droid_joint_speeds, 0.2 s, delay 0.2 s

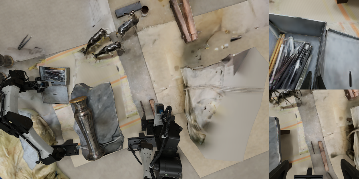R joints -13 77 98 -84 -6 -12, 275 -320 213, 47 0 -88, 0 -100 0, 94. L joints 20 160 127 -72 39 115, 458 330 -170, 1 -66 -75, -100 -2 0, 9. Camera 449 -213 849, -8 -4 -100, -8 -100 4

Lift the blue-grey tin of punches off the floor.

[0.00, 0.00, 0.00, 0.00, 0.00, 0.00, 0.00, -0.01, 0.04, 0.10, -0.09, -0.02, -0.02, 1.00]
